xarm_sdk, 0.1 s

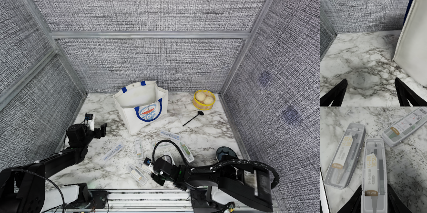R 129 -19 14, 28 58 -77, 89 -45 0, 41. L 365 317 118, 91 -5 -42, -7 -100 -3, 87. Camera -58 -56 795, 64 0 -77, -1 -100 0
right.set_servo_cartesian([128.7, -18.9, 13.6, -179.7, -39.9, 63.2])
right.set_gripper_position(366)
left.set_servo_cartesian([365.3, 316.6, 117.7, -175.8, -65.2, -8.1])
left.set_gripper_position(779)

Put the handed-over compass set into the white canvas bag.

right.set_servo_cartesian([119.2, -40.4, -4.6, -180.3, -33.2, 63.7])
right.set_gripper_position(0)
left.set_servo_cartesian([353.1, 282.8, 153.5, -167.2, -65.8, -30.7])
left.set_gripper_position(775)
